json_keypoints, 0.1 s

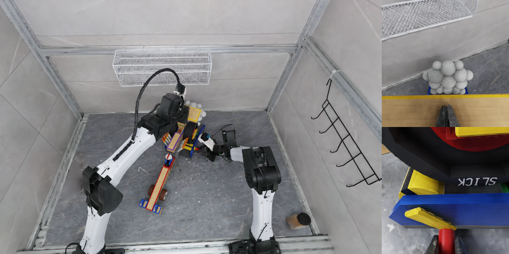R 464 -117 20, 30 83 -47, 92 -38 -9, 15. L 520 -32 291, 82 -32 -48, -37 -93 0, 0. Camera -67 -30 912, 61 -4 -79, -5 -100 2
{"right": {"points": [427.8, -216.1, 76.4, 448.1, -109.9, 21.5, 480.1, -123.3, 18.5]}, "left": {"points": [422.3, 6.8, 348.5, 516.7, -41.2, 291.1, 524.1, -22.6, 291.2]}}

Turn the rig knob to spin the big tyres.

{"right": {"points": [418.5, -209.5, 74.1, 446.9, -108.6, 14.8, 465.3, -116.3, 13.9]}, "left": {"points": [422.0, 6.0, 340.0, 515.4, -40.9, 280.2, 522.7, -22.3, 280.5]}}
